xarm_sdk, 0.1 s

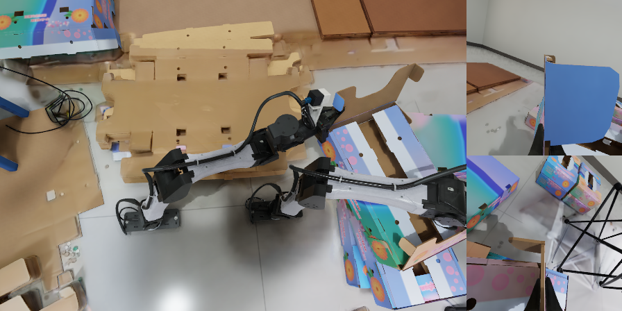R -112 -653 391, -5 -83 -56, -84 -27 47, 3. L 198 -368 401, 37 -91 19, -90 -30 32, 3. Camera -151 -29 1017, 36 -6 -93, -8 -100 3
right.set_servo_cartesian([-112.4, -652.8, 390.6, 139.7, -42.9, -42.0])
right.set_gripper_position(26)
left.set_servo_cartesian([197.7, -367.5, 400.8, 59.5, -68.5, 50.7])
left.set_gripper_position(29)

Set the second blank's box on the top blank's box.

right.set_servo_cartesian([-140.1, -670.6, 403.8, 136.7, -44.0, -41.6])
right.set_gripper_position(0)
left.set_servo_cartesian([179.2, -407.5, 371.4, 66.9, -70.1, 39.7])
left.set_gripper_position(0)
